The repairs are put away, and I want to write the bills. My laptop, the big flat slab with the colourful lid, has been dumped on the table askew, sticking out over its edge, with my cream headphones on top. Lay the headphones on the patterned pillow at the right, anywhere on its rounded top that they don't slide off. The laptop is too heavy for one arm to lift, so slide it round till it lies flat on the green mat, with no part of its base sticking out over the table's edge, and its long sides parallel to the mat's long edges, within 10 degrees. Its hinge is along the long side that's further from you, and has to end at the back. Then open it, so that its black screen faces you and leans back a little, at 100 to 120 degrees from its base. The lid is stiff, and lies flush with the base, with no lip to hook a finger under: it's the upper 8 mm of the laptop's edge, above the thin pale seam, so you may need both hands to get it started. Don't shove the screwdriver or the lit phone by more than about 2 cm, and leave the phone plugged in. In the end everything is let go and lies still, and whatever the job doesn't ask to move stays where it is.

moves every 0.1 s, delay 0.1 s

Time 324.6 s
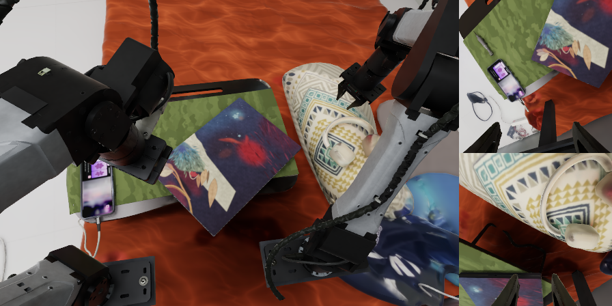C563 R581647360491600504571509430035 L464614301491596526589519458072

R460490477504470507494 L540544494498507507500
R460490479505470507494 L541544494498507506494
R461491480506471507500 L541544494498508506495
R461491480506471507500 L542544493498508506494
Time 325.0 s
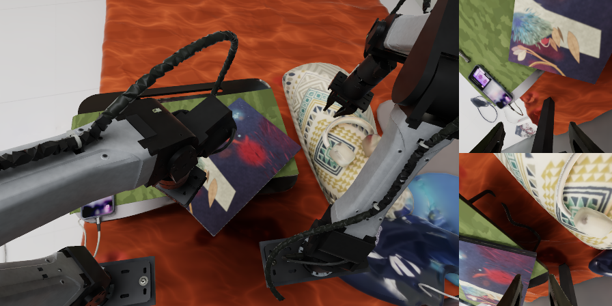C563 R569646352483599501587516452027 L478629296486597521580524445064

R461492479506471507500 L542545493498509506500
R461492479506471507495 L541545493498510505494
R461493478506471508495 L541543495498510505500
R461493478506472508495 L539540498500506502500
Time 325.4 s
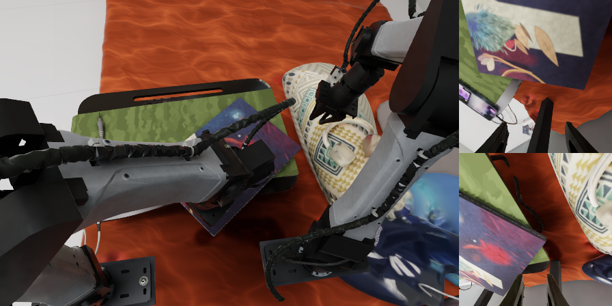C563 R558645346477597498595522478023 L489646291479596517569527433057

R461494478506472508500 L536540498501503499500
R463494479506473508500 L527538498
R466494480505475508500 L522536498502498498500
R471494483505479507500 L519530500502498498500
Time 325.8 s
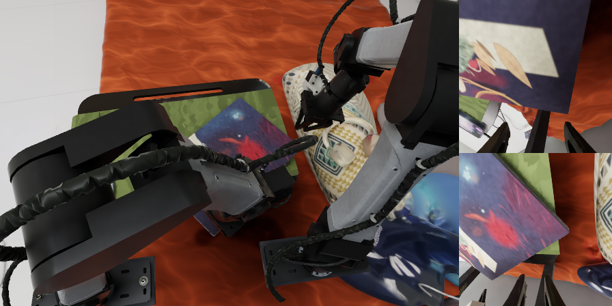C563 R548645339471596493596529505021 L497659289479596518565528429057

R475494484504483506500 L517525500502498497500
R481494488503487505500 L513517501501498498500
R485494491503491504500 L510511501
R490495493502494503500 L506506500
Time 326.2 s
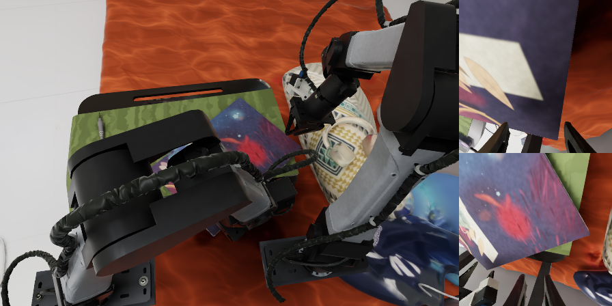C563 R542645336469595491593532519021 L500666290481596519566527430057

R492495494502497503500 L504503499
R493495495502498503500 L501501498
R494495495501499502500 L501501498
R494495495 L500501498
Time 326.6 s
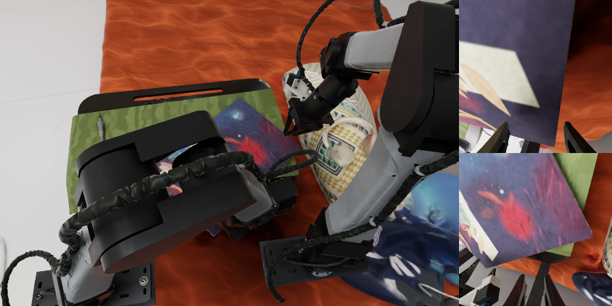C563 R542645336469595491592532521021 L501667290481596519567527430057

R494495496 L500501498
R495496496 L499501498
R496498497 L497501497
R498500498 L497500497
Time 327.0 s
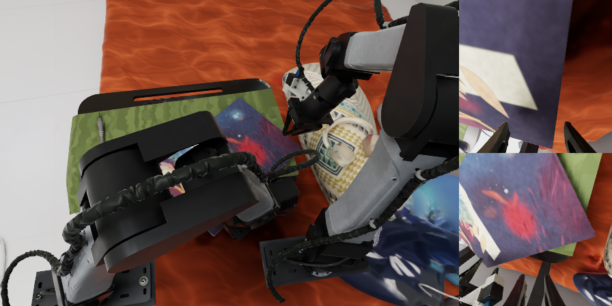C563 R541643335468594492592533522021 L502667290481596519567527431057

L497500498
L498500499
hold
hold
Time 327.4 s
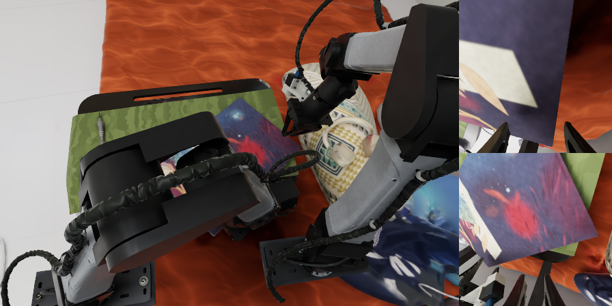C563 R541644335468594492592533522021 L501667289480596518567527431057

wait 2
L501503501
L501506502
L502508503
L503508503
L505508504
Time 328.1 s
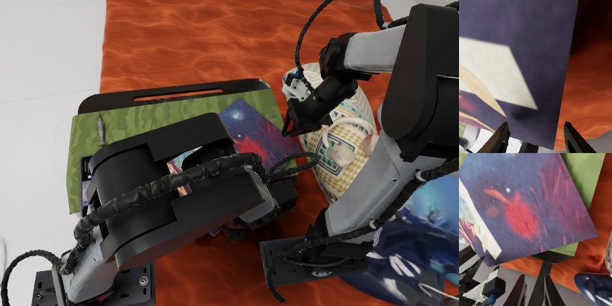C563 R541644335468594492592533522021 L500669289478596517566528431057

L506506504502500497500
L506507504502500497500
L506508504502500497500
L504508503
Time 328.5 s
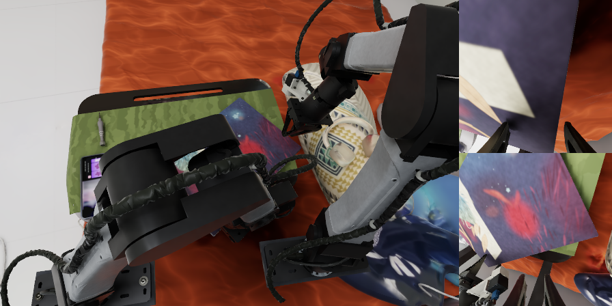C563 R541644335468594492592533522021 L501671289478596518567528431057

L504506503
L500500500500500500500
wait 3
L501497504501500499500
L501494507501500497500
L491493508502500501500
L481493510503500505500
L467491510504500512500
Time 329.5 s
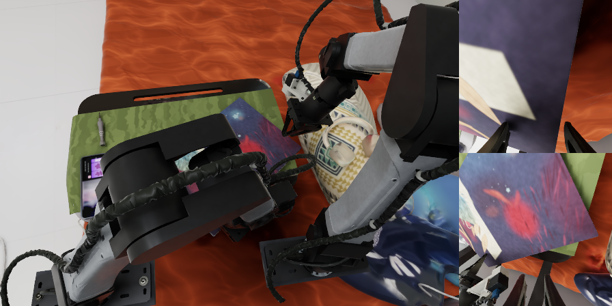C563 R541644335468594492592533522021 L500671290478596517567528431057

L456490509505501518500
L444487509505503522500
L429484511506504528500
L426484512506505527500
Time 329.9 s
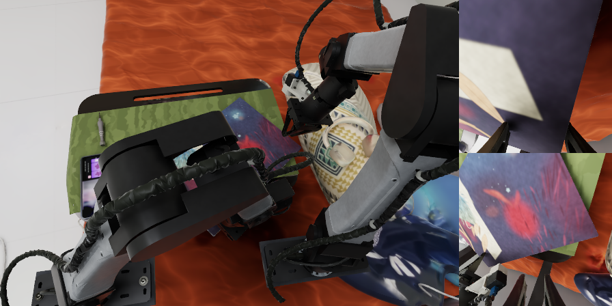C563 R541644335468594492592533522021 L499671290477596517566528431057

L426483514507506526500
L423484517508507525500
L423485519508508524500
L424485521509509523500
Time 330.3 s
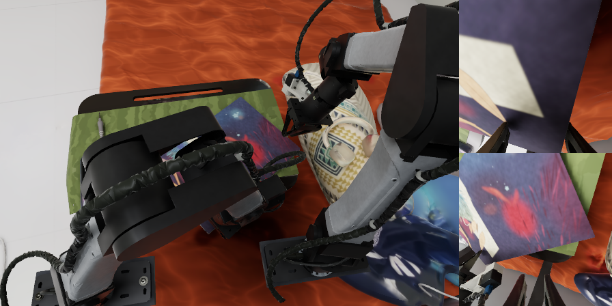C563 R541644335468594492592533522021 L494670291479596518564528428058

L426486523509509522500
L428486525510510522500
L432486527511510521500
L435485529513510520500
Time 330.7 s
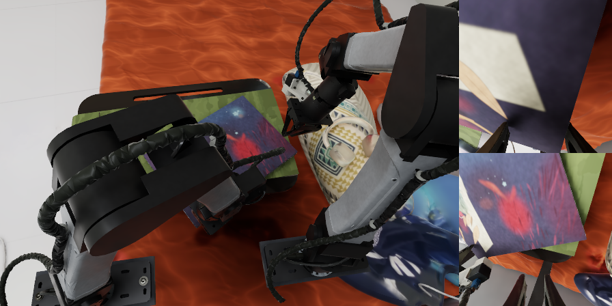C563 R541644335468594492592533522021 L486670294482596519558526423058

L438485531514509519500
L439485533514508519500
L443484536515508519500
L447483538516507518500
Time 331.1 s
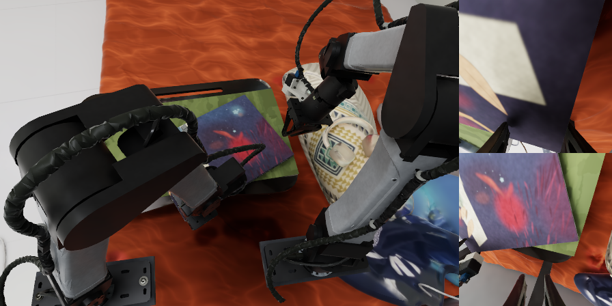C563 R541644335468594492592533522021 L479670297485597521552526419058

L450482540517506517500
L456482539518504516500
L460481539519503515500
L466481536519501515500
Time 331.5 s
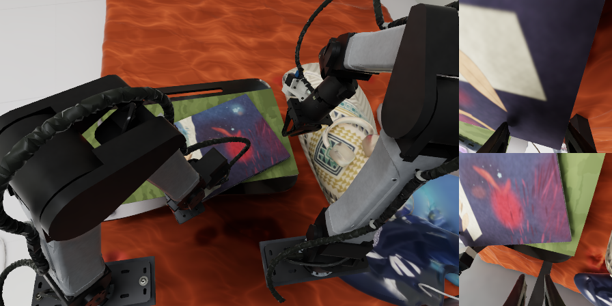C563 R541644335468594492592533522021 L474670300486597522546526415058

L468482533519499515500
L470482532518498515500
L470482531518497515500
L470482531518496515500
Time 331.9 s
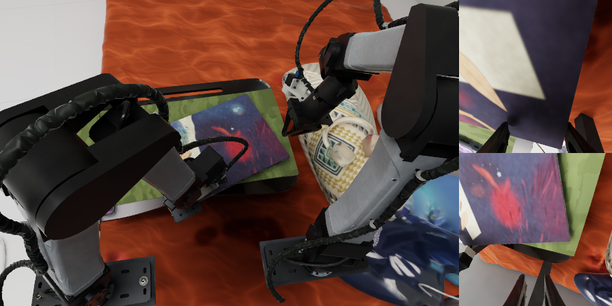C563 R541644335468594492592533522021 L473670301486596522543526414058

L470482531518496514500
L470482531518496514500
L470482531518496514500
L469481535519495514500
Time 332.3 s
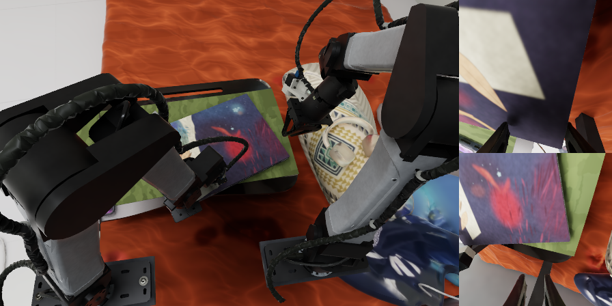C563 R541644335468594492592533522021 L473670301486596523543526414058

L469480540519495513500
L467478547521497512500
L467476554522498511500
L468473561524500509500
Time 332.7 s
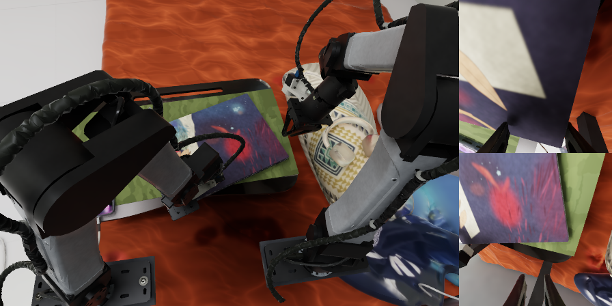C563 R541644335468594492592533522021 L471670303486597521542525413058

L500500500500500500500
L500500500500500500500
hold
L499498504
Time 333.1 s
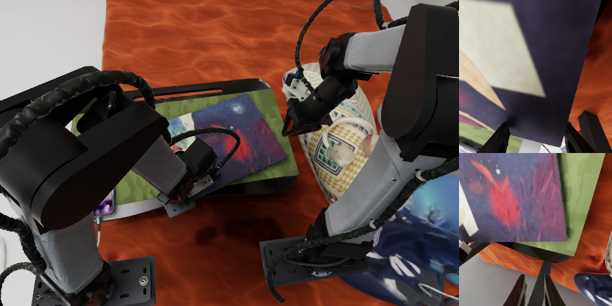C563 R541644335468594492592533522021 L470670303487597520542523412057

L500498505
L500498505
L500498504
L501498504
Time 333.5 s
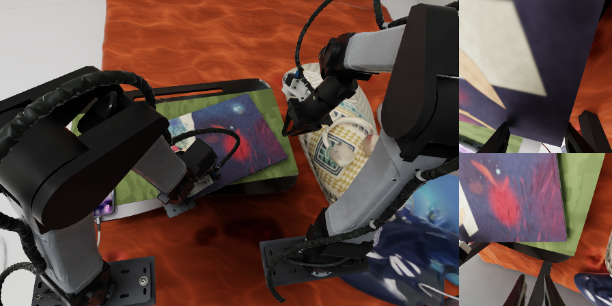C563 R541644335468594492592533522021 L470670303486597520542524413057

L501499504
L506495507503501499514
L512492510504503498514
L510490511503503498523
L506490511502502498516
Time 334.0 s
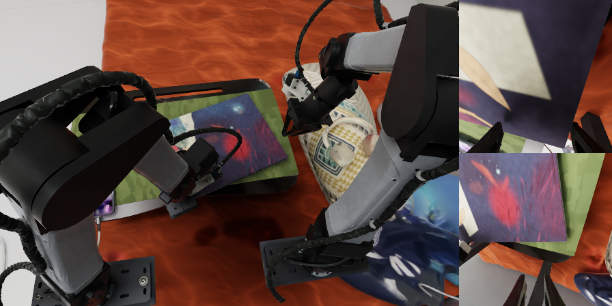C563 R541644335468594492592533522021 L472669305487596523542527413077

L501491510501501498516
L499492508500502498508
L498494506
L500495503
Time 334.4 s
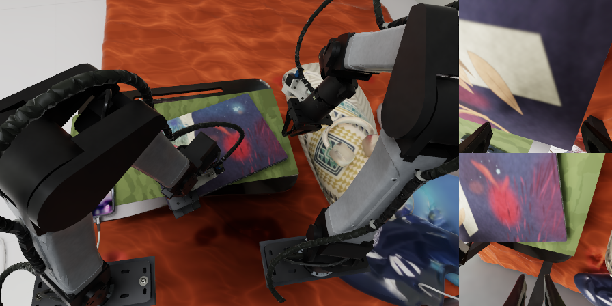C563 R541644335468594492592533522021 L471668308487596524542528413093

L502495501
L503496501
L503496501
L503496501
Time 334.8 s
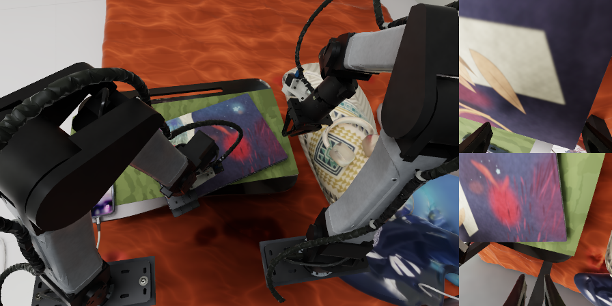C563 R541644335468594492592533522021 L471668308487596524541528413093

L502496501
L502498500
hold
hold
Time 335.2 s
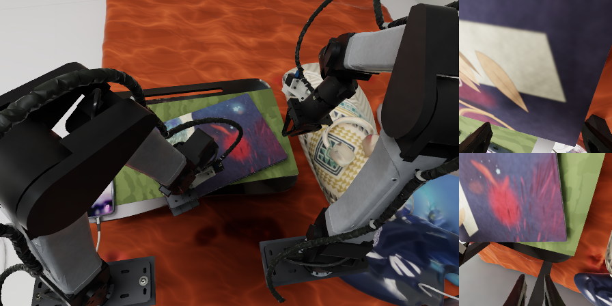C563 R541644335468594492592533522021 L471667308488596525540527413093

hold
L498499507502499501500
L495497513504498502500
L492494521508497504500
L490491527512497506500
L486486536517496508500
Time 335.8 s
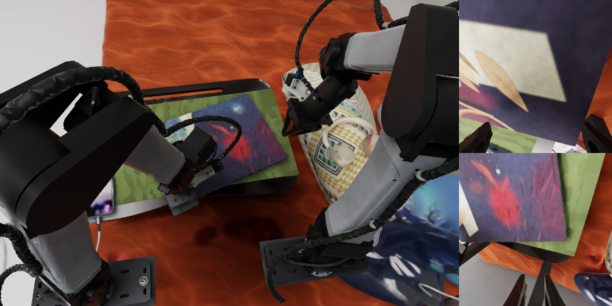C563 R541644335468594492592533522021 L471667308489597523541526412093

L482482545521495510500
L479480551522496510500
L475478557524496511500
L473476563525497510500
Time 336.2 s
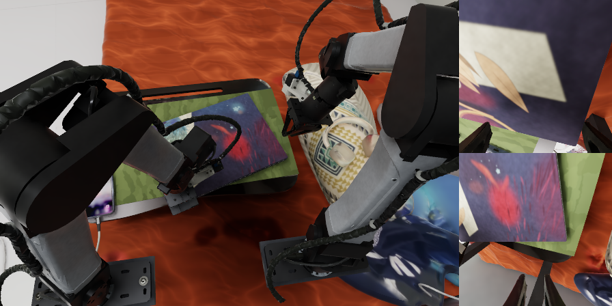C563 R541644335468594492592533522021 L470667309490597523539525411094

L472474568526498510500
L476474564526498510500
L476472568527499510500
L480473564527498510500
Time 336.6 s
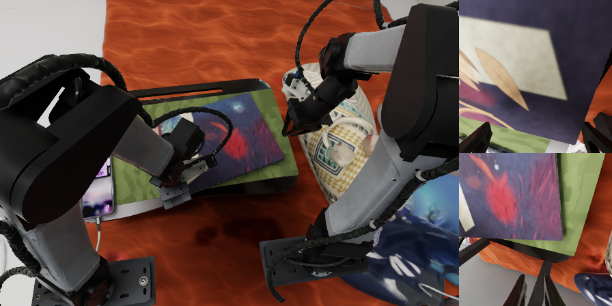C563 R541644335468594492592533522021 L467666312491597523536525410094

L477471570528498509500
L480471567528496509500
L482471565528495509500
L480469571529496509500
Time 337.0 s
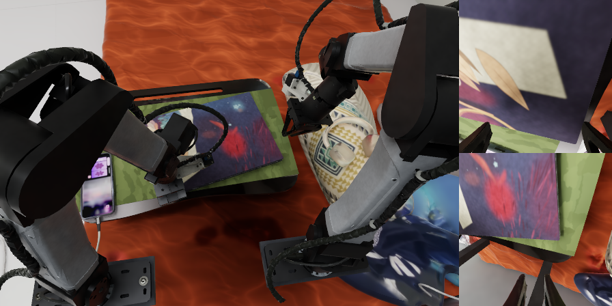C563 R541644335468594492592533522021 L465666314493597524532525409094

L480469571530496509500
L480469570530495510500
L482469569530494511500
L500500500500500500500
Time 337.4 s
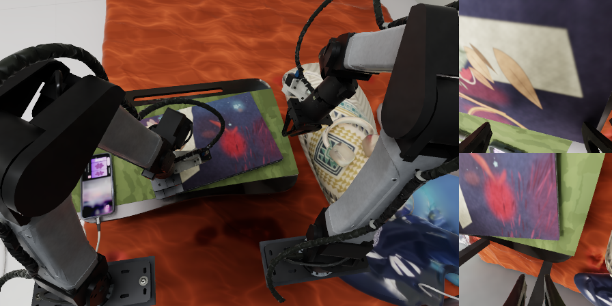C563 R541644335468594492592533522021 L463665318492596528532529410094

L500500500500500500500
L502507483493501498500
L499506487495500500500
L500504491
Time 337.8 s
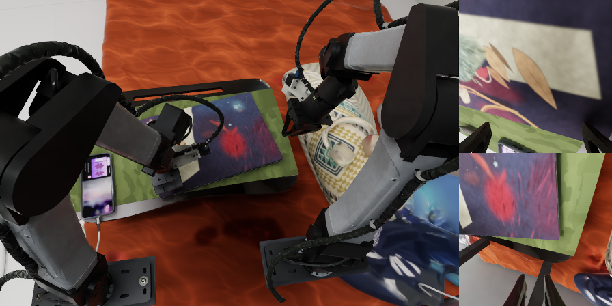C563 R541644335468594492592533522021 L463664321491595530532531411094

L501504492
L501503493
L501503493
L500503494
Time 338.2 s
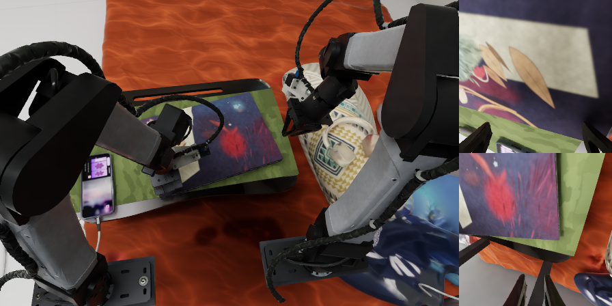C563 R541644335468594492592533522021 L463664320491595529532531410094

L500503495
L500502497
hold
hold
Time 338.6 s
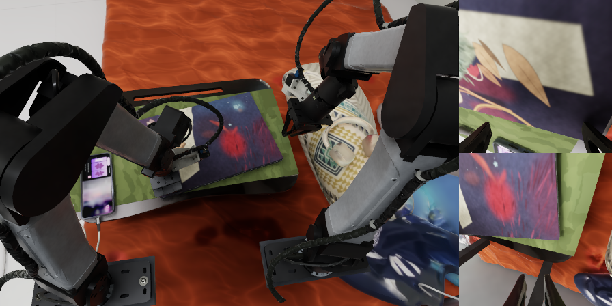C563 R541644335468594492592533522021 L463664319491595528532530410094

hold
R499502500501499500500 L500496500499497498500
R498505500 L500492499498494497500
R496512499501497498517 L497484499496485493488
R494519499501495497517 L496476500495477490488
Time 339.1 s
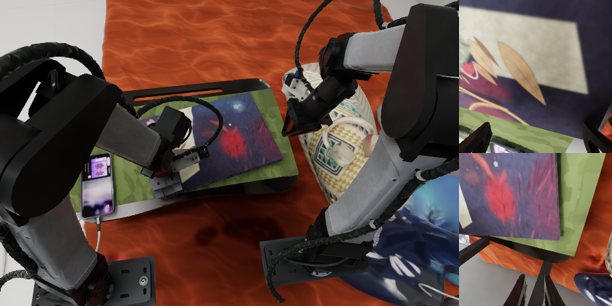C563 R540644336468594492592533523028 L463664317492596525536526411089

R492525497501494496527 L491478500494470487483
R492528497502494495517 L487484496492466486489
R493528498503495495526 L483492489490465485484
R494527501504495495517 L483494487489464484489
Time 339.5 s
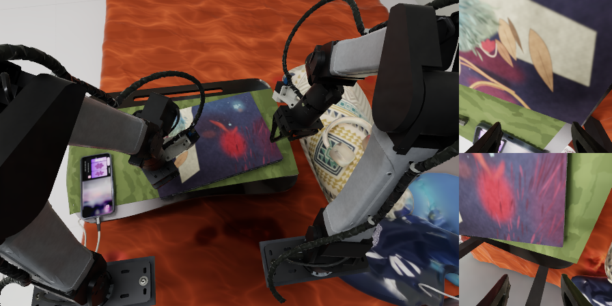C563 R537651334472595489591530529061 L459659316497598517565515426067

R495527502504496495522 L484493489490464484484
R496527503504496495514 L485492490491465483490
R498525502503497496508 L486492489491465483485
R499523502503499498500 L486492489491465483490
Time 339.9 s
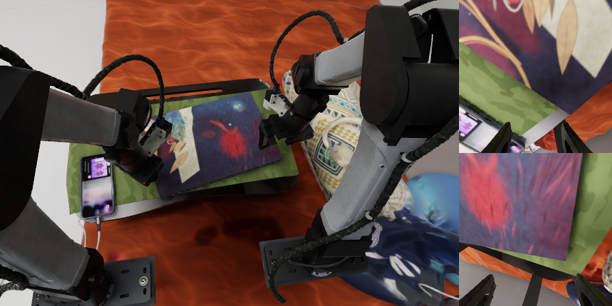C563 R535658334477597489590525534084 L452658313507599509589497454048

R501521502 L486493488491466483484
R501520501 L486494486490466483489
R501519501 L488495486491468484486
R500518500 L489494487491470485492
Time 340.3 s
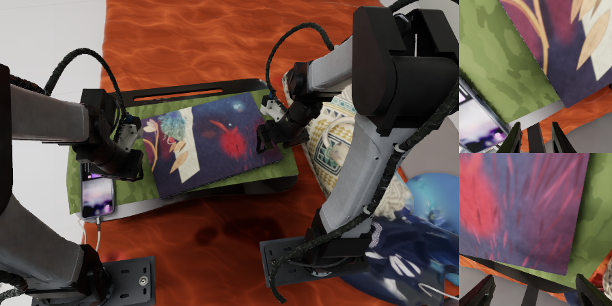C563 R535664334478597490590525535084 L447657310520598505598481490029

R501515500 L492494489493475487491
R501514499 L494494492494479489495
R501510499 L497495493496486491495
R501509498 L499496495497490493500
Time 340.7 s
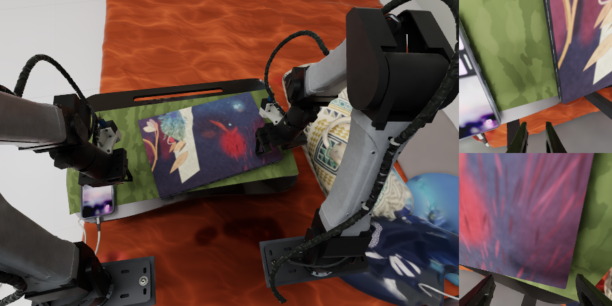C563 R535667335478597491591524535084 L444656307529596505595471514020

R501506498 L500497496498494496500
R501505497 L501497497498497497500
R501504496 L500497497
R501504496 L500497498
